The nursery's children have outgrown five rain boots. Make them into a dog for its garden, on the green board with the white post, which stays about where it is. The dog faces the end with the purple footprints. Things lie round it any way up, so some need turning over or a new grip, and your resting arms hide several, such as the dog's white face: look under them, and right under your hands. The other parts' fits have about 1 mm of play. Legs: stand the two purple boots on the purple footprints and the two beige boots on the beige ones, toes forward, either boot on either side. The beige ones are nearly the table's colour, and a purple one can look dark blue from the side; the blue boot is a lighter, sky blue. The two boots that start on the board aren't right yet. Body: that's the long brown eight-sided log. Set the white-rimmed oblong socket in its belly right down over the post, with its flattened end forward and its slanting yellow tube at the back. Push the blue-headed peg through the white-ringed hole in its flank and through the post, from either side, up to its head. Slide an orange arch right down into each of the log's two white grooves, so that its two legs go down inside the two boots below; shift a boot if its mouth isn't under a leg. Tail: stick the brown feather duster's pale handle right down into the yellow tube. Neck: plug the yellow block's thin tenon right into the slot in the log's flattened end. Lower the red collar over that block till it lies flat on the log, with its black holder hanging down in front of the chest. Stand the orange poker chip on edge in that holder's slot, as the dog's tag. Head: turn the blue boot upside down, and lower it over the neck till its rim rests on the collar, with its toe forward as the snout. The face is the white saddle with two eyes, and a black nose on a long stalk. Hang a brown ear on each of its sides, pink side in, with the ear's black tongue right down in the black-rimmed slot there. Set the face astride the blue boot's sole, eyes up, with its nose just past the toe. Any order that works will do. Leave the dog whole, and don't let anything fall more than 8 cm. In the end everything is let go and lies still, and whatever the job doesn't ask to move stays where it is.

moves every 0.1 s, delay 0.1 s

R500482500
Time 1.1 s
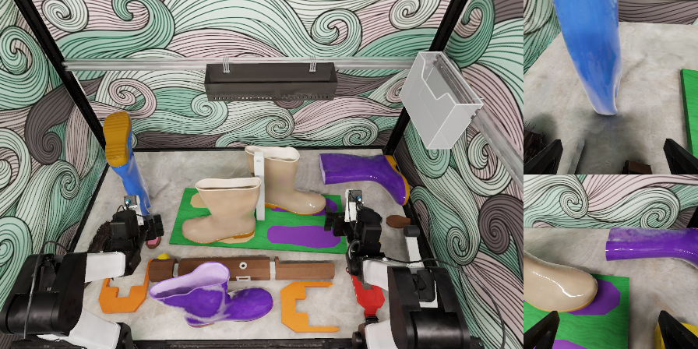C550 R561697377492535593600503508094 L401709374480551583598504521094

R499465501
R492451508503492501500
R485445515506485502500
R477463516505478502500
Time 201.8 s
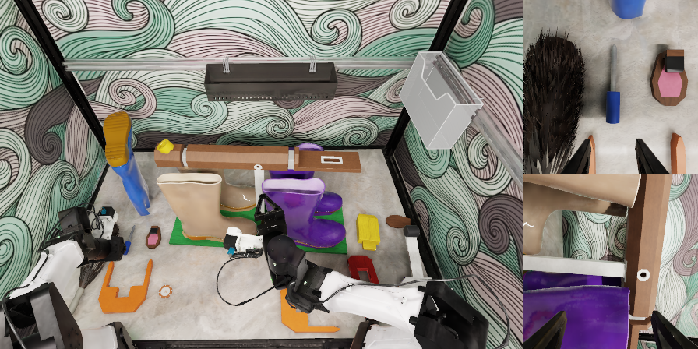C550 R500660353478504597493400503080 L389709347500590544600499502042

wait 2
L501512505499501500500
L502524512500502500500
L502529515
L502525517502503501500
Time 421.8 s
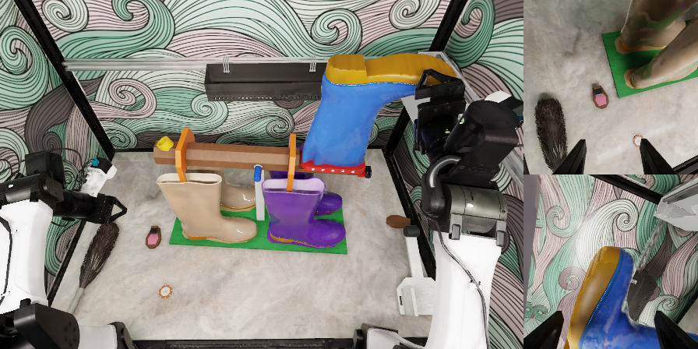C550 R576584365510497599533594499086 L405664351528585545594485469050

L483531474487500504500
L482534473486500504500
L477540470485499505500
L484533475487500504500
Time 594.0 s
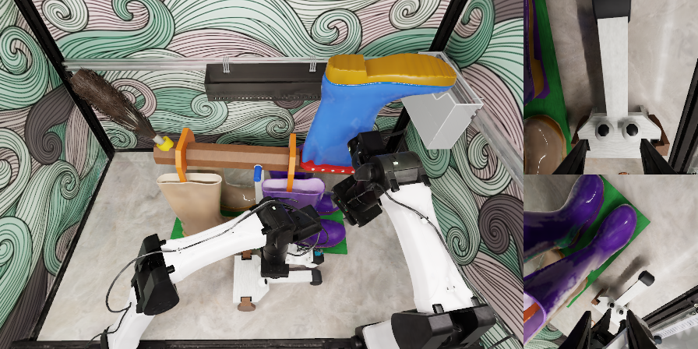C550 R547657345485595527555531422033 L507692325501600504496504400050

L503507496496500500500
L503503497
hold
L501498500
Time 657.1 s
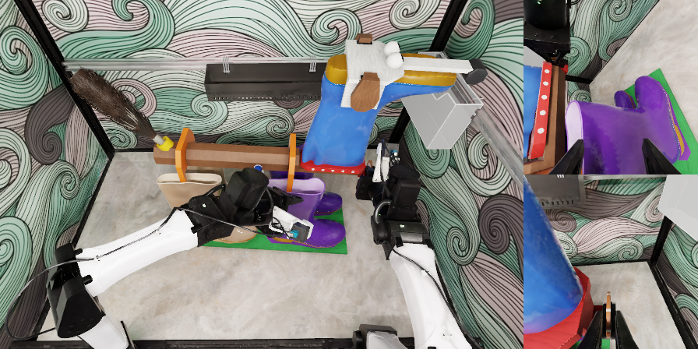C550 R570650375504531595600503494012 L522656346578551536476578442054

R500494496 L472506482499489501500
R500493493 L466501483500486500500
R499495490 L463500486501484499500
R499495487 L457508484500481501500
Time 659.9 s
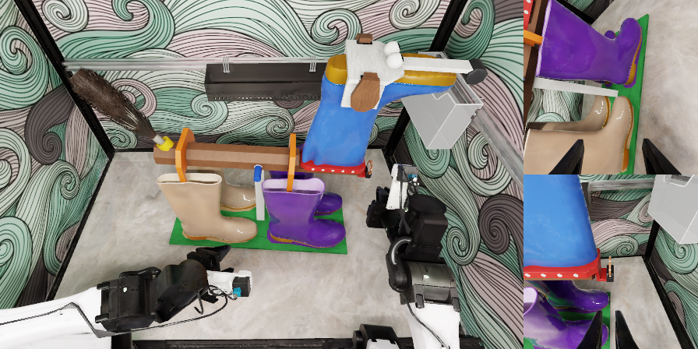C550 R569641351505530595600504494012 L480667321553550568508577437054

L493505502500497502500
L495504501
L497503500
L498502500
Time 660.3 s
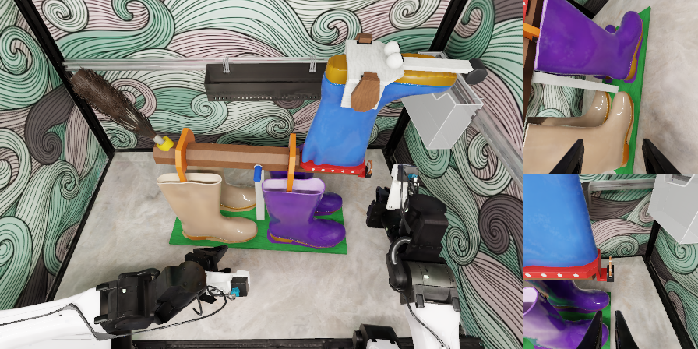C550 R569641351504530595600504494012 L478669322551551570509578438054

hold
hold
hold
hold
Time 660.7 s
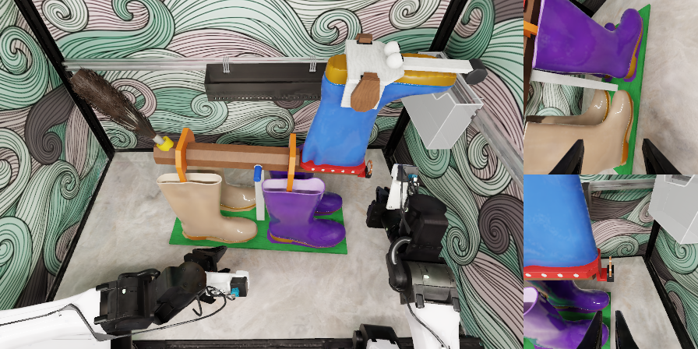C550 R569641351504530595600504494012 L478669321550551570509578438054

hold
hold
hold
hold
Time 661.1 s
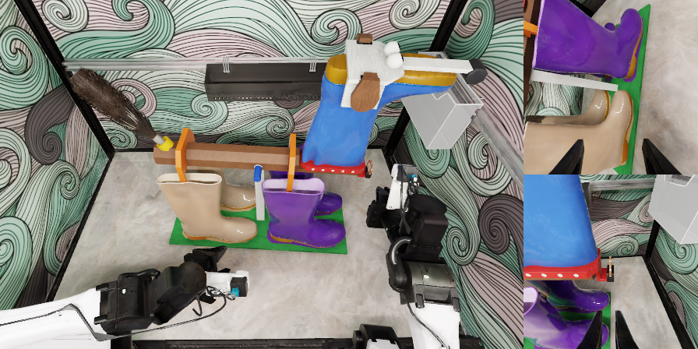C550 R569641351504530595600504494012 L478669321550551570509578437054

hold
hold
hold
hold
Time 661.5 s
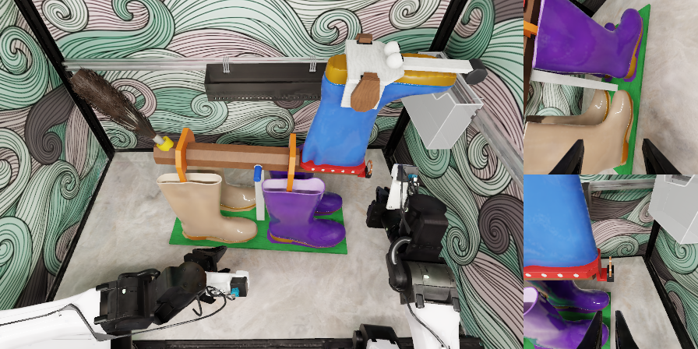C550 R569641351504530595600504494012 L478669321550551570509578437054

hold
hold
hold
hold
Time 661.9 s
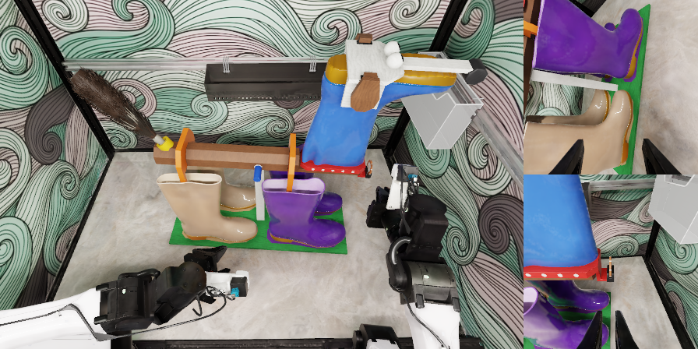C550 R569641351504530595600504494012 L478669321550551570509578437054

done
